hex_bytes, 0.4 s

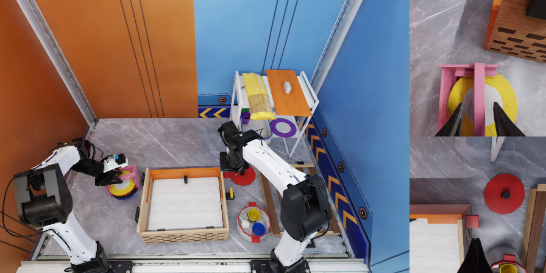R 95 738 475, -7 96 26, 100 6 3, 0. L -361 803 472, 54 82 15, 27 0 -96, 40. Camera 891, -1 76 65, 100 1 0

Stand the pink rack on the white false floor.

800800800800800800FFF7FC7FF80280080080097C
